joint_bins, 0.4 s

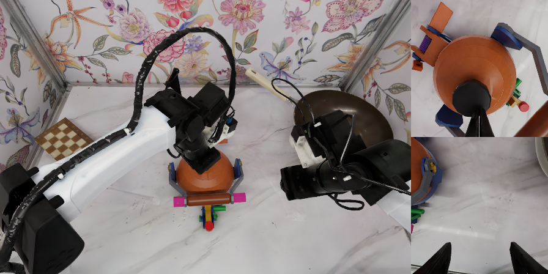R joints 22 71 67 -67 4 11, 248 -215 180, 34 6 -94, 18 -98 0, 70. L joints -43 114 107 -69 2 8, 315 7 155, 16 -18 -97, -77 -63 0, 2. Camera 8 8 696, 58 -1 -81, 0 -100 1

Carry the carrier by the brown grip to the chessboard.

128 128 128 128 128 128 191 98 84 72 161 82 142 83
